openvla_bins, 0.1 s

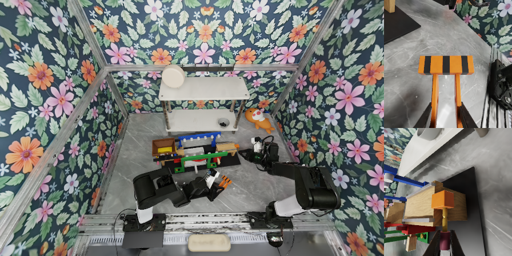R 294 148 939, -61 -15 78, 69 38 62, 12. L 150 316 832, 87 4 48, 46 26 -85, 30. Camera 908, 0 -63 -78

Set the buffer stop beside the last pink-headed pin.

128 127 129 128 128 128 0 128 128 128 128 128 128 40
